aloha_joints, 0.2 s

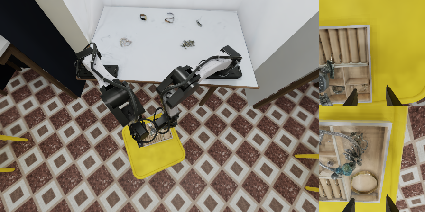R joints 126 172 74 10 -4 109, -202 -61 -324, -10 -1 -99, 29 -96 -1, 35. L joints -142 171 65 24 4 23, -246 129 -321, -15 -4 -99, -26 97 0, 35. Camera -414 7 539, 39 -1 -92, 0 -100 1
[-2.475, 2.985, 1.128, 0.419, 0.071, 0.402, 0.38, 2.200, 2.996, 1.284, 0.178, -0.078, 1.908, 0.38]

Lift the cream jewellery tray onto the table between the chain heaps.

[-2.462, 2.992, 1.140, 0.411, 0.072, 0.400, 0.37, 2.184, 3.020, 1.300, 0.164, -0.092, 1.908, 0.37]
